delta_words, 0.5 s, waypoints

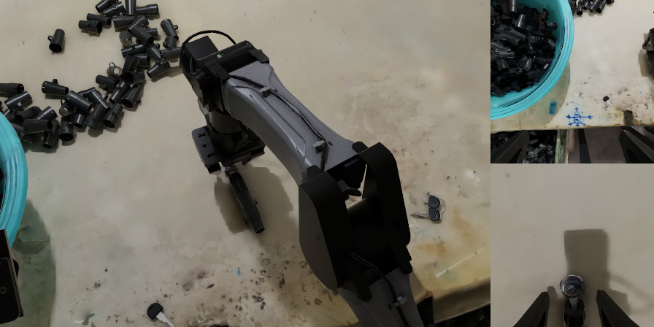R -27 673 392, -3 100 5, 92 1 40, 47. L -251 390 110, -14 88 46, 96 2 27, 92. Camera 700, 0 86 50, 100 0 0

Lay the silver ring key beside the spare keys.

R right 1 down 12 tipnear 1 tipright 1 close 1
